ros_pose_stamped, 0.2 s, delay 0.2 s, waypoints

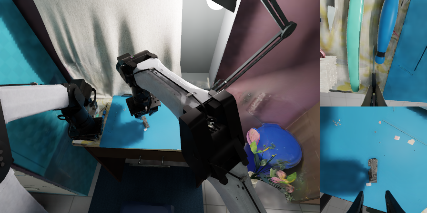R 395 88 66, 7 5 -100, 45 -89 -1, 35. L 315 269 14, -1 0 -100, 15 -99 0, 5. Camera 62 -7 570, 59 7 -80, 7 -100 -3
right_pose: {position: {x: 0.3948, y: 0.0878, z: 0.0663}, orientation: {x: -0.972, y: -0.229, z: -0.041, w: 0.017}}
right_gripper: {position: 0.0346}
left_pose: {position: {x: 0.3152, y: 0.2688, z: 0.0145}, orientation: {x: 0.997, y: 0.076, z: -0.004, w: 0.001}}
left_gripper: {position: 0.0055}

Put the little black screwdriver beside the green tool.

right_pose: {position: {x: 0.3945, y: 0.0918, z: 0.0423}, orientation: {x: -0.972, y: -0.230, z: -0.040, w: 0.008}}
right_gripper: {position: 0.0357}
left_pose: {position: {x: 0.3152, y: 0.2704, z: 0.0200}, orientation: {x: 0.997, y: 0.075, z: -0.001, w: -0.001}}
left_gripper: {position: 0.0000}
